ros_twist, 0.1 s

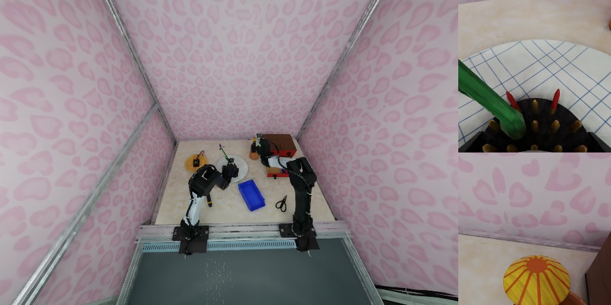R 575 -122 155, 95 17 -27, 18 -98 0, 8. L 439 57 21, 85 -22 -47, -25 -97 -1, 76. Camera -134 87 887, 64 -1 -77, -2 -100 -1

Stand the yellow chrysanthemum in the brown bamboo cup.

right_twist: {linear: {x: 0.000, y: 0.000, z: 0.000}, angular: {x: 0.00, y: 0.00, z: 0.00}}
right_gripper: {position: 0.007}
left_twist: {linear: {x: 0.000, y: 0.000, z: 0.000}, angular: {x: 0.00, y: 0.00, z: 0.00}}
left_gripper: {position: 0.064}
